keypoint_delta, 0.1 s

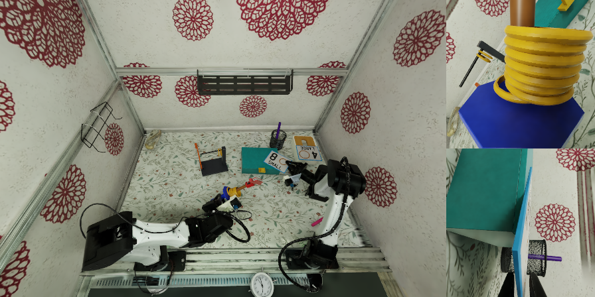R 353 825 576, -65 12 75, -7 -99 9, 13. L -12 748 341, 21 36 91, 59 70 -41, 19. Camera 885, 0 77 64, 100 0 0

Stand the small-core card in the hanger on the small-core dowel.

R501491500497493500498503498 L490482507509520481529554471
